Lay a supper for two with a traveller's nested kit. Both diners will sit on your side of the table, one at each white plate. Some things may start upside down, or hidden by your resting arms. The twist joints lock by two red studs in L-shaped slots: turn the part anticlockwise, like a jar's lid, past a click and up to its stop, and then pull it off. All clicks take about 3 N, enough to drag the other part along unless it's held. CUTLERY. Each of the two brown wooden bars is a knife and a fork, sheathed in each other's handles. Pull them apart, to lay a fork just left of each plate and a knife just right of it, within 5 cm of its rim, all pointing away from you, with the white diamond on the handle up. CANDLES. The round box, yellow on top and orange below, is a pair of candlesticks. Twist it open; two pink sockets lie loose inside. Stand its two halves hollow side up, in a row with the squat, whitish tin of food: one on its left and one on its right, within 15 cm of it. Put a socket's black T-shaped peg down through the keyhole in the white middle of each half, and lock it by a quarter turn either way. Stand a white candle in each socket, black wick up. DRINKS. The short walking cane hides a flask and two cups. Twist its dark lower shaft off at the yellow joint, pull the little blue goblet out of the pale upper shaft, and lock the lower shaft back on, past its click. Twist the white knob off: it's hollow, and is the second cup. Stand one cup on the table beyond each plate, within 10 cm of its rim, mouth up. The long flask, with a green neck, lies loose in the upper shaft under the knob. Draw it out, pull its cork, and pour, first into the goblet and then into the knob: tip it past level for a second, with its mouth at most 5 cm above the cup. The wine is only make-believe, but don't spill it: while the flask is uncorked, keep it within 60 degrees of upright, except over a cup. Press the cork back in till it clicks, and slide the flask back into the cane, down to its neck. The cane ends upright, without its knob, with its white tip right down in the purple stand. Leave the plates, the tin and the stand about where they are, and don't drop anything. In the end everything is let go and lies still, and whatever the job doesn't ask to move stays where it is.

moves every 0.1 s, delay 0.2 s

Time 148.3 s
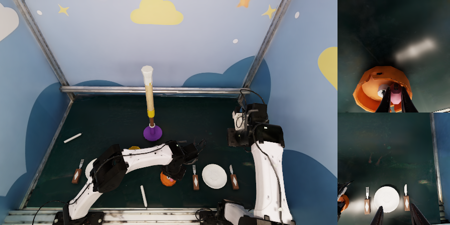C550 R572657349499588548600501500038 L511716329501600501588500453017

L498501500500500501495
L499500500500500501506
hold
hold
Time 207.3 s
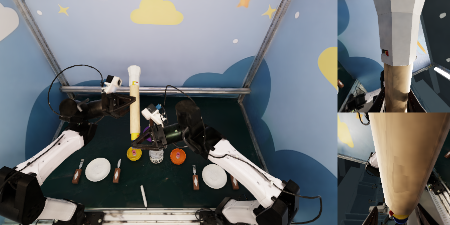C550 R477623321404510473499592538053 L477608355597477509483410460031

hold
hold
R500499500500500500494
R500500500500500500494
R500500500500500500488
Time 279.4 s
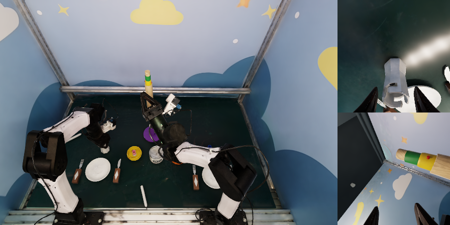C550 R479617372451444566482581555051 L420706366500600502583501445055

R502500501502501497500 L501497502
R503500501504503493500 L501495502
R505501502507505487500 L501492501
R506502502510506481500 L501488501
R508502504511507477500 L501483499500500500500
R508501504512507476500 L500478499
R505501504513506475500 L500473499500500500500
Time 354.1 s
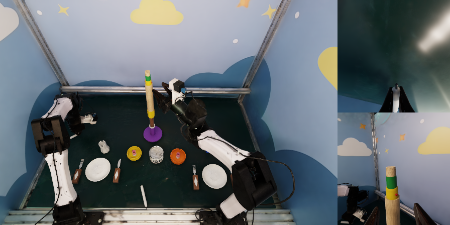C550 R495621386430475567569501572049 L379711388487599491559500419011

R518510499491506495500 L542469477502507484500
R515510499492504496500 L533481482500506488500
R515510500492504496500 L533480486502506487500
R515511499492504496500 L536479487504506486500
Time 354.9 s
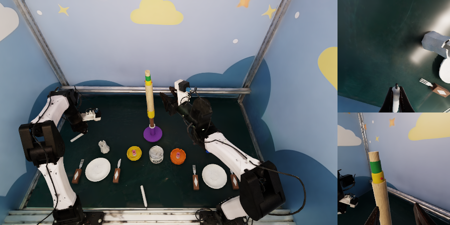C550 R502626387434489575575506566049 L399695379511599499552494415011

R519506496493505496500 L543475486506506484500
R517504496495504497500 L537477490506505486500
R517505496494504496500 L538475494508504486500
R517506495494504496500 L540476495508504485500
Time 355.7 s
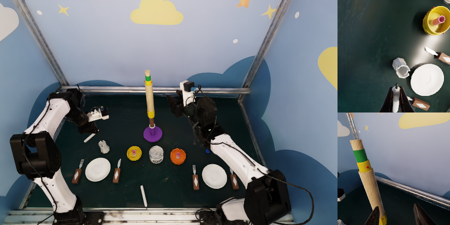C550 R509630387439501579579509561049 L418685372533594508543492410011

R518502495495505496500 L545477497509502484500
R517498495497505497500 L548475498511503482500
R516495495498504498500 L549474500511502482500
R515493495499503498500 L547475501511502482500
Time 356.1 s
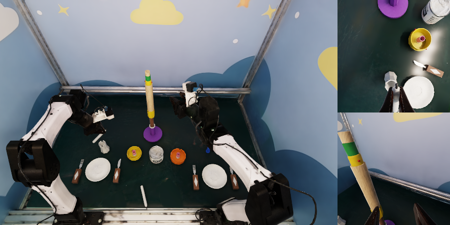C550 R513633387442508581582510557049 L431679369545588513539494408011

R513490495500503498500 L549475503512503482500
R510487494 L550475503512503481500
R508485494 L549475503512503481500
R508483495503501500500 L550474503512504481500
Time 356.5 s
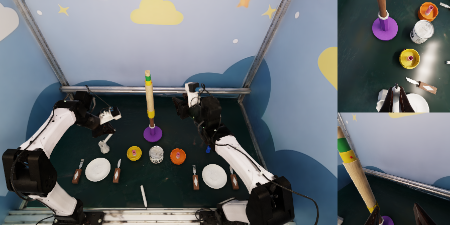C550 R515634387445511582583510555049 L444675367557580519536497407011

R507482495503501501500 L551473504513504481500
R506481495504501501500 L551473504513505481500
R505481494504501501500 L552473503513505480500
R505481494504501501500 L552473503513505480500
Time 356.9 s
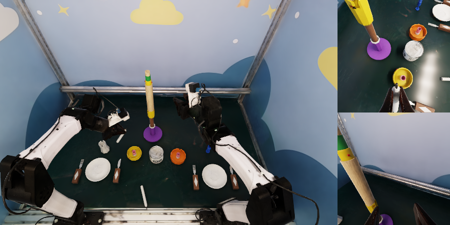C550 R516635387445512583584510554049 L458672365568569522531500405011

R504483495503501501500 L551472503513506480500
R503489498 L552472503514506479500
R502497500 L552471503514507479500
R501504501 L552471501514507479500
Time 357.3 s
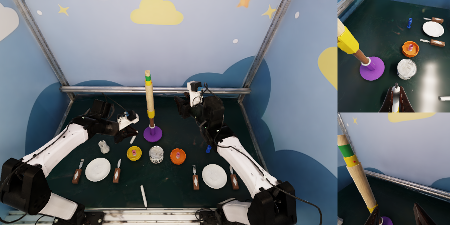C550 R517630385445508583584509554049 L471671363577559523527502404011

R500505501 L552473500512507480500
R499503501 L551479499510508480500
R499503501 L551486498507508481500
R499502501 L540490500505506485500
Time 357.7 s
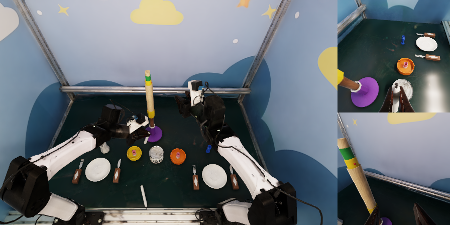C550 R517629385446508584584509554049 L487668359588543521521506402011

L539495501504506486500
L541495502504506486500
R499502501 L547500500504508486500
L539501499503507488500
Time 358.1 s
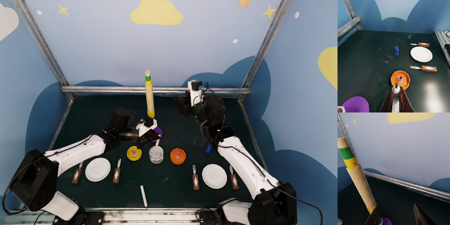C550 R517629385446508584584509553049 L498670358593534516516504401011

L538500500504506487500
L538499502506506486500
L542501501506507486500
L535499501506506488500
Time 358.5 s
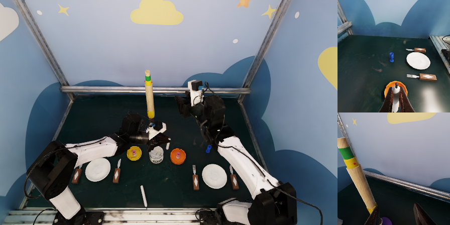C550 R517629385446508584584509553049 L508676357595529511511501401011

L524495503507504489500
L516490507508502489500
L513492507508502490500
L512499505506502492500
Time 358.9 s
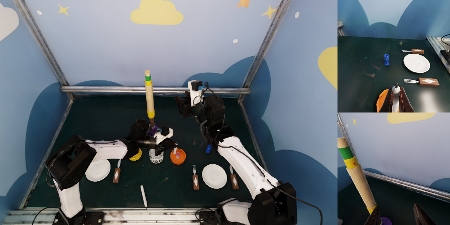C550 R517630385446509584584509553049 L516683355597523507507500400011

L510502503505502494500
L508501502505502495500
L507500501504502495500
L506502501504502496500
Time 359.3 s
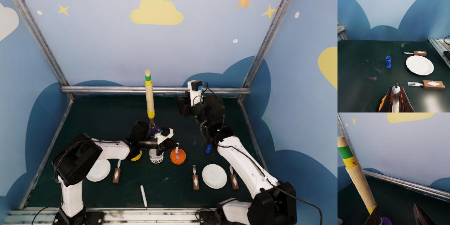C550 R517630386446509584584509553049 L517685356598521507507501400011

L506505500503502497500
L506505500503502497500
L506502500503502497500
L506499500503502497500
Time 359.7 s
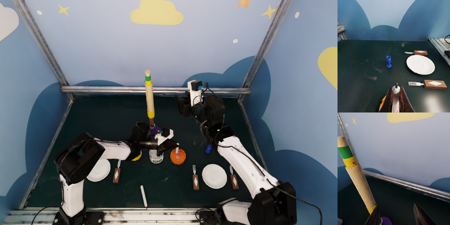C550 R517630386446509584584509553049 L517687357598520507507501400011

L506497500503502496500
L506497500503502496500
L506497500503502496500
L505498500503502497500
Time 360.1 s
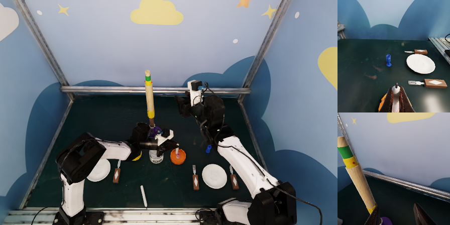C550 R517630386446509584584509553049 L517687357598520507507502400011

L505498500503501497500
L504495500502501498500
L503494501
L502495502
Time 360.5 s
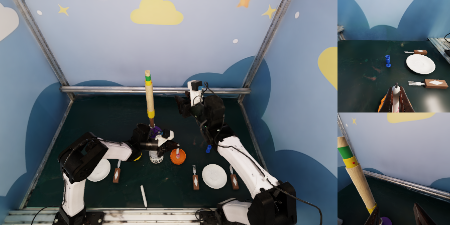C550 R517630386446509584584509553049 L518688356598518506505503400011

L501496502
L501496502
L501497502
L500498502
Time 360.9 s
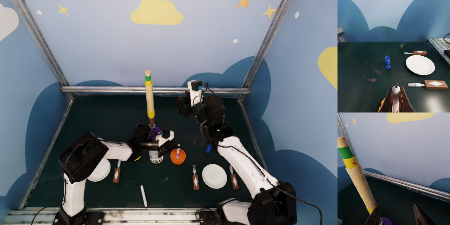C550 R517630386446509584584509553049 L518688356598518505505504400011

hold
hold
hold
L500501500
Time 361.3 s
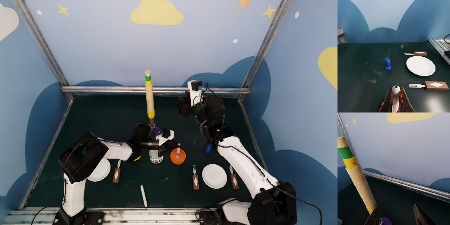C550 R517630386446509584584509553049 L519687356598517506505504400011

hold
L500502499
L500502499
L500504499
L500505499
L501508499499500501500
L501512500498500502500
L501514500498500502500
L502514500498500502500
L501510500
L502509501499500501500
L502509501499500501500
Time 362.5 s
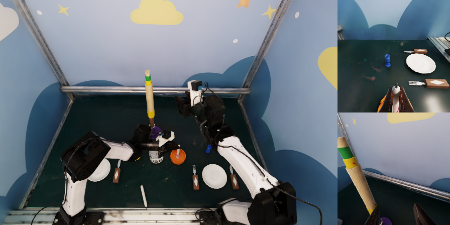C550 R517630386446509584584509553049 L519691357598519505505502400011

L502509501
L501509500
L501508500499500501500
L501505500
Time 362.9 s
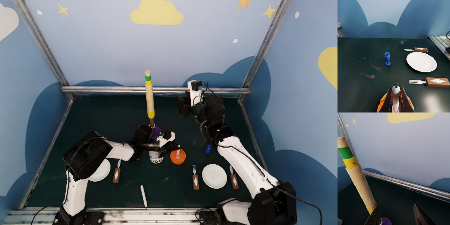C550 R517630386446509584584509553049 L519693357598521505505501400011

L501503500
L501502500
L501503500
L501503500
L500502499
hold
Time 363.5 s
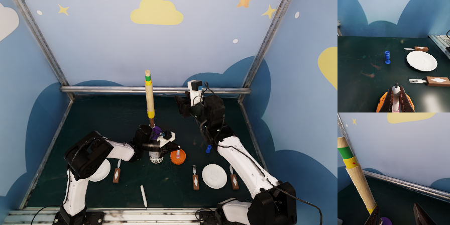C550 R517630386446509584584509553049 L519694357598521505505500400011

hold
hold
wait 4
L500500500500500500525
L500500500500500500525
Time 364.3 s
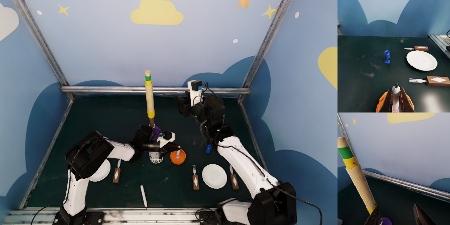C550 R517630386446509584584509553049 L519694357598521505505500400011

L500500500500500500515
hold
hold
hold
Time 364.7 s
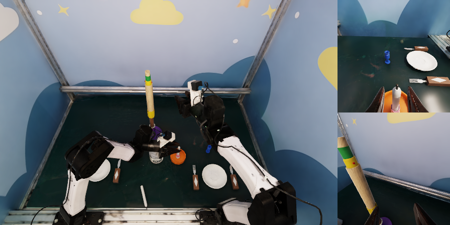C550 R517630386446509584584509553049 L519694357598521505505500400036

L495500500
L490498499
L476500496498500502500
L463500492497501504500
L462494494498502504500
L468489485501505509500
L475492471503509515500
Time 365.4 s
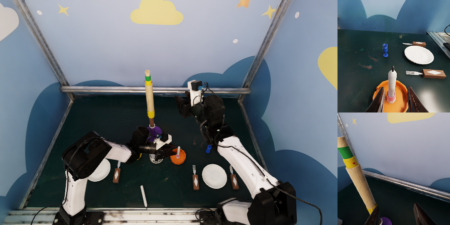C550 R517630386446509584584509553049 L511696355597525505506496400036

L477497458504512521500
L478502452505514525500
L481505452507514525500
L482505458510514524500
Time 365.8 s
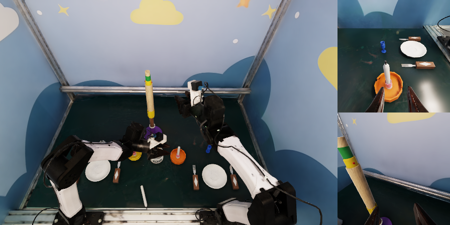C550 R517630386446509584584509553049 L506690348593536499498503400036

L481504465513514521500
L480503469515514520500
L478506471515514519500
L478508472515514519500
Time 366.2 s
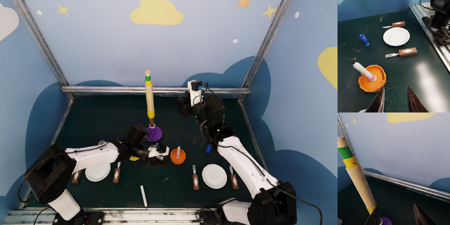C550 R517630386446509584584509553049 L503691337584554492482513402036

L476512472515515520500
L474514473516516521500
L473514474515516521500
L473513476515515521500
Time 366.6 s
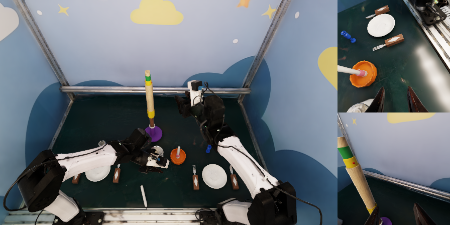C550 R517630386446509584584509553049 L498694328572569489465523409036

L473511478514515521500
L473509479514514521500
L474506479514514522500
L474504479514514522500
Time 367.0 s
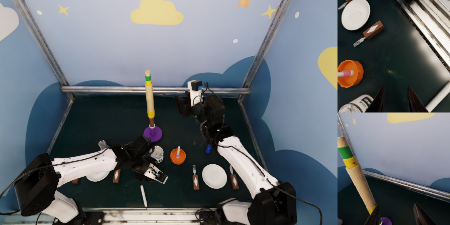C550 R517630386446509584584509553049 L493699320557582490447527420036

L475501479515515523500
L475500481515514523500
L475499482515514523500
L476499483515513523500
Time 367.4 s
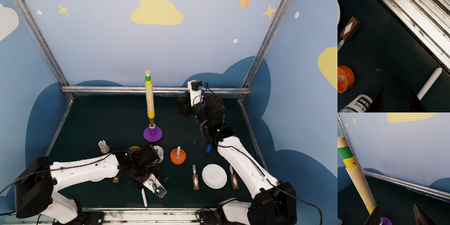C550 R517630386446509584584509553049 L490700313540592495430526434036

L478502482514513523500
L479505481513512522500
L477511482512511524500
L474514485512510524500
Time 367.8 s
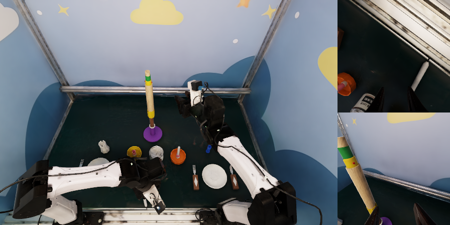C550 R517630386446509584584509553049 L489699306526597504417524450036

L476511492509507520500
L476509495509505518500
L477508497508504517500
L478508497508504516500
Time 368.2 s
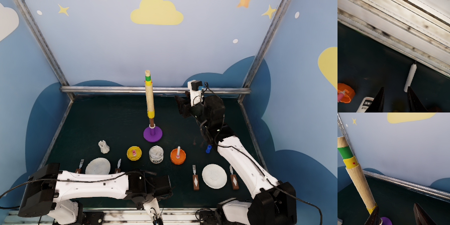C550 R517630386446509584584509553049 L487703301512599512409516461036

L479507496507504515500
L479505499506502513500
L480504499505501513500
L480505498504501513500
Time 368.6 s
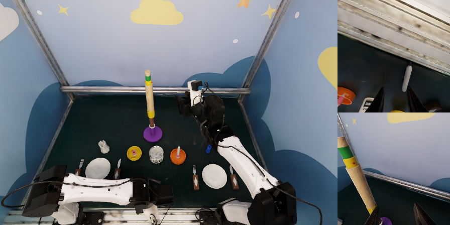C550 R517630386446509584584509553049 L486705299506598517406511467036

L480506497504501513500
L481504498503501512500
L482502500503500510500
L483500502502499509500
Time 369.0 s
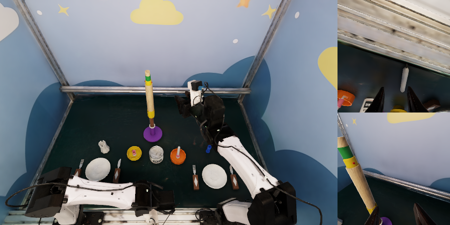C550 R517630386446509584584509553049 L485707297502598520405508470036

L483500503502499509500
L483500502501499509500
L483500502501499509500
L485500502501499508500
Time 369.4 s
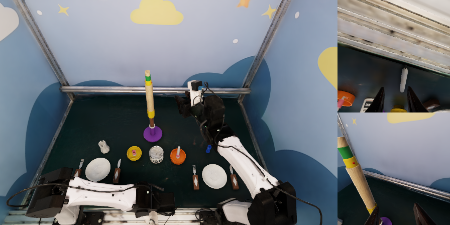C550 R517630386446509584584509553049 L484707297501598521405508470036

L487499501501499506500
L491499501500499504500
L494499500
L498500500
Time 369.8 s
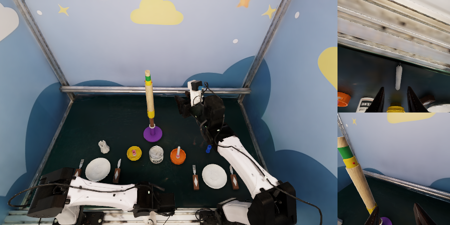C550 R517630386446509584584509553049 L482707298496597522405503470036

hold
hold
hold
L502510502
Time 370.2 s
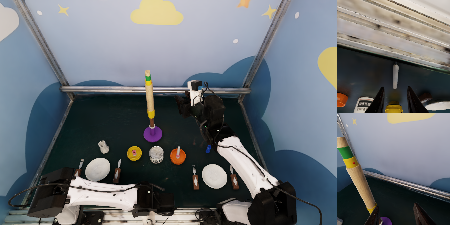C550 R517630386446509584584509553049 L480707297494597522405501469036

L502518504500500498500
L502524505
L500521504
L500518504
L500516504
L497516504
